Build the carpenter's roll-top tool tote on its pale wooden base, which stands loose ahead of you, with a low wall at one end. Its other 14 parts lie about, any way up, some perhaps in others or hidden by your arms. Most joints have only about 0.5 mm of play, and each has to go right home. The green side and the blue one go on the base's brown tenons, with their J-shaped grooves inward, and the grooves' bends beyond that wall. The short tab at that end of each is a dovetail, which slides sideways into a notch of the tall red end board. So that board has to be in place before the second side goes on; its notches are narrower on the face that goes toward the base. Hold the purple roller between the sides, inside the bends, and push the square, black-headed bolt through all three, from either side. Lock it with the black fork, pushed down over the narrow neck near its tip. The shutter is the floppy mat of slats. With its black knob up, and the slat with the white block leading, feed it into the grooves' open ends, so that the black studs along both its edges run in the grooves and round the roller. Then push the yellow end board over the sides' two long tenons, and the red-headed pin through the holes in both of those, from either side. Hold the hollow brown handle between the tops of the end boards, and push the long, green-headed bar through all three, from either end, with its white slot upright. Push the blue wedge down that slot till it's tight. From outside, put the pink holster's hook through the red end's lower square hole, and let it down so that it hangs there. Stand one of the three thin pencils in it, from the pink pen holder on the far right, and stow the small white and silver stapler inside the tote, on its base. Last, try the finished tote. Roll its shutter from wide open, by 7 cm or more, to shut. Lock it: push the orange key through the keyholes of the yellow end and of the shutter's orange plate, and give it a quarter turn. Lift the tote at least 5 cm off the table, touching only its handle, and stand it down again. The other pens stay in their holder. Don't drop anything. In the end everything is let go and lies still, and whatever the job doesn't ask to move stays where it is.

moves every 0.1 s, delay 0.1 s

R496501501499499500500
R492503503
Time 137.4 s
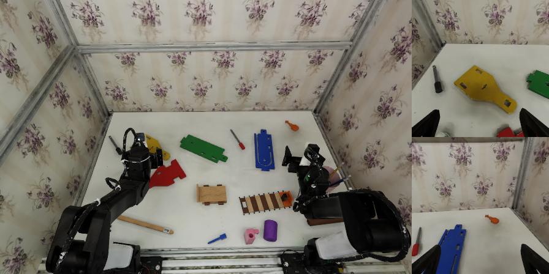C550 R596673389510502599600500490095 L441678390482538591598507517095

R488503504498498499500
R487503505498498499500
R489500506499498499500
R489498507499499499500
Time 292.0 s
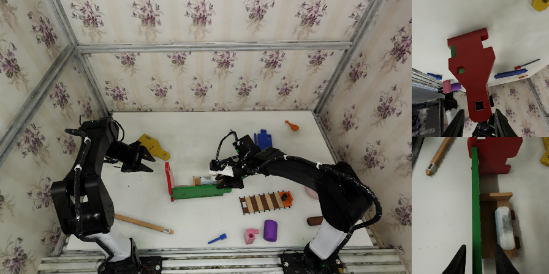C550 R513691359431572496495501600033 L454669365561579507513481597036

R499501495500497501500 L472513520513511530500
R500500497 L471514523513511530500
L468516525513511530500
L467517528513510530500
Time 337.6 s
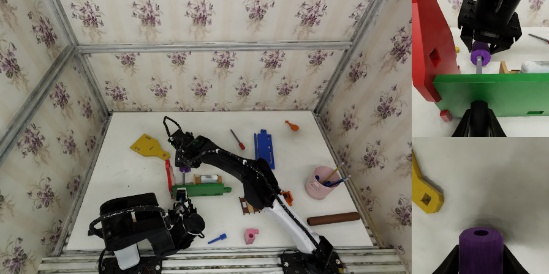C550 R479706393477589538597523506047 L481703352495526596600500505020

R499494501
R499495502
R500497501
hold
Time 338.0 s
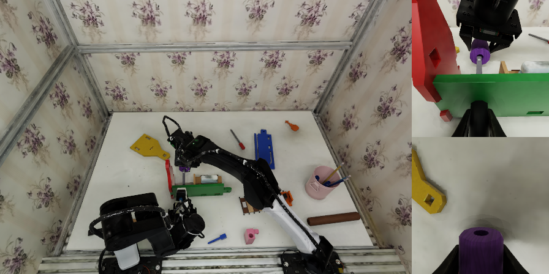C550 R479705393477589539597523506047 L481703352495526596600500505020

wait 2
R499498499500501501490
R498497498501501502490
R498497498
R498498498
R497500500
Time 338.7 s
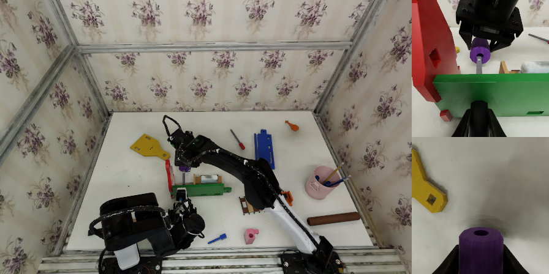C550 R479703393476589540597524506047 L481703352495526596600500505020

R498503500
R499505500
R499505500
R499504500
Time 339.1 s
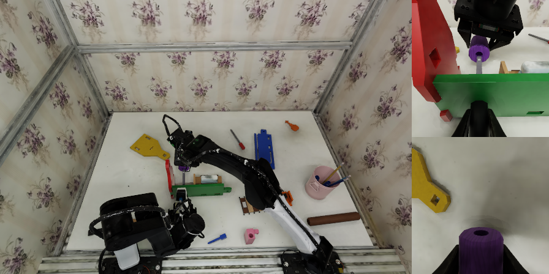C550 R478703393476588540597524506047 L481703352495526596600500505020

R499503500
hold
hold
hold
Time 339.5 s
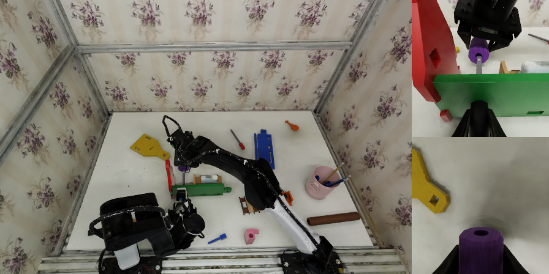C550 R478704393475588540597524506047 L481703352495526596600500505020

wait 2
R501501498
R502501496
R502500495499500499490
R500496495
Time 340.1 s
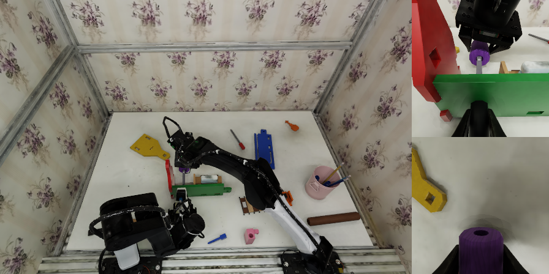C550 R479705392476588540597524506047 L481703352495526596600500505020

R499496492
R500496490
R500497489
R500497490
